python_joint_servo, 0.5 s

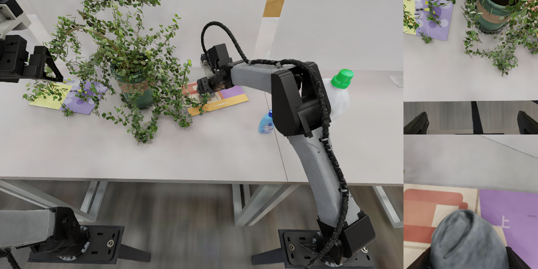R joints 27 147 119 -20 0 0, 578 -17 31, 59 30 -75, 46 -89 0, 72. L joints 13 77 97 -85 7 11, 272 352 311, 44 -2 -90, 1 -100 2, 93. Camera -47 -2 566, 58 1 -82, 2 -100 0
right.servo_j([0.468, 2.569, 2.082, -0.352, -0.004, -0.006])
right.gripper.move(0.072)
left.servo_j([0.228, 1.350, 1.699, -1.480, 0.117, 0.187])
left.gripper.move(0.093)

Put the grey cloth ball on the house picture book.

right.servo_j([0.468, 2.565, 2.061, -0.347, -0.001, -0.009])
right.gripper.move(0.093)
